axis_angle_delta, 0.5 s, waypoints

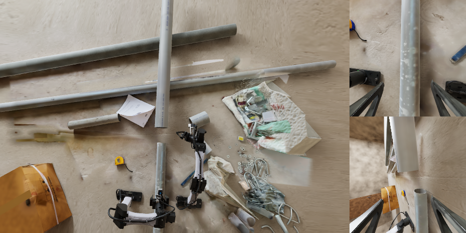R 534 -116 191, 31 85 -42, -2 -44 -90, 91. L 56 -4 149, 46 15 -88, 8 -99 -13, 91. Camera 378 -85 1459, 23 2 -97, 10 -100 0

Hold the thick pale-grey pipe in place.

right position: -0.1 0.1 0.9; rotation: 0.69 -0.64 0.34 1.5; gripper: 9.2
left position: 0.3 -0.5 0.8; rotation: -0.61 0.47 -0.63 0.9; gripper: 9.2
